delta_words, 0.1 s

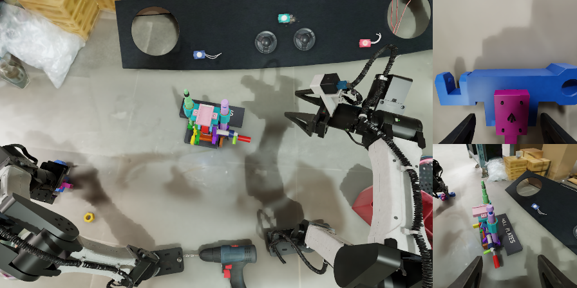R 191 534 274, -82 34 45, 49 1 87, 61. L -514 798 121, -16 99 4, 28 1 96, 72. Camera 829, 0 95 31, 100 0 0

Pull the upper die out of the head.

R right 0 tipaway 0 open 1 L left 4 down 12 away 4 tipaway 0 open 1
